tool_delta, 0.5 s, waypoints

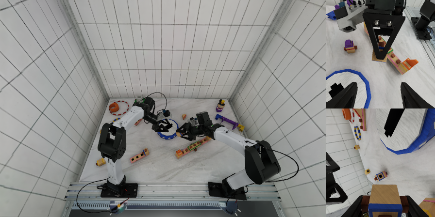R 112 747 426, -80 58 16, 53 81 -25, 53. L 29 703 446, 82 55 -18, -15 -10 -98, 57. Camera 893, 0 76 65, 100 0 0

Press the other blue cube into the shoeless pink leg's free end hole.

R496463515513490493459 L500500500500500500499
